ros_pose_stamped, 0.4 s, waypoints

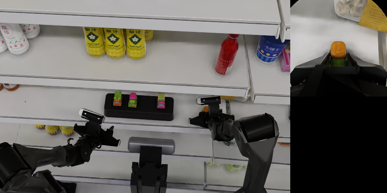R 349 -203 21, 64 9 -76, 15 -99 0, 31. L 237 165 100, 71 -22 -67, 30 95 0, 46. Camera -255 -9 1248, 48 3 -88, 7 -100 0
right_pose: {position: {x: 0.3488, y: -0.2025, z: 0.0211}, orientation: {x: -0.937, y: -0.070, z: -0.342, w: 0.024}}
right_gripper: {position: 0.0306}
left_pose: {position: {x: 0.2374, y: 0.1650, z: 0.1004}, orientation: {x: 0.138, y: 0.903, z: -0.063, w: 0.402}}
left_gripper: {position: 0.0455}

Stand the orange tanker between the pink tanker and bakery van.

right_pose: {position: {x: 0.3464, y: -0.2026, z: 0.0304}, orientation: {x: -0.936, y: -0.070, z: -0.344, w: 0.024}}
right_gripper: {position: 0.0245}
left_pose: {position: {x: 0.2374, y: 0.1649, z: 0.1005}, orientation: {x: 0.138, y: 0.903, z: -0.063, w: 0.402}}
left_gripper: {position: 0.0461}
